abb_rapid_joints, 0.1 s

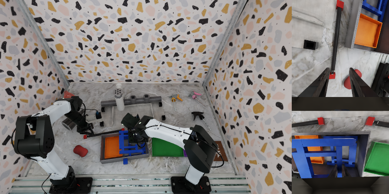R joints 55 97 69 -50 1 48, 205 -18 91, 14 18 -97, 12 -98 -16, 12. L joints 3 101 67 -64 23 74, 276 250 78, -11 -39 -91, -93 -29 24, 44. Camera -128 -58 873, 64 -2 -77, -1 -100 1
T_ROB_R: MoveAbsJ [54.6,97.1,69.4,-49.6,0.5,48.4], vmax, fine, tool0;
T_ROB_R: g_MoveTo 11.7;
T_ROB_L: MoveAbsJ [2.7,101.1,66.9,-64.3,22.6,73.9], vmax, fine, tool0;
T_ROB_L: g_MoveTo 44.0;

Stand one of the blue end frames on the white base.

T_ROB_R: MoveAbsJ [52.4,91.9,63.5,-37.2,-7.5,53.0], vmax, fine, tool0;
T_ROB_R: g_MoveTo 0.0;
T_ROB_L: MoveAbsJ [3.8,94.5,62.6,-66.5,31.1,62.4], vmax, fine, tool0;
T_ROB_L: g_MoveTo 43.6;
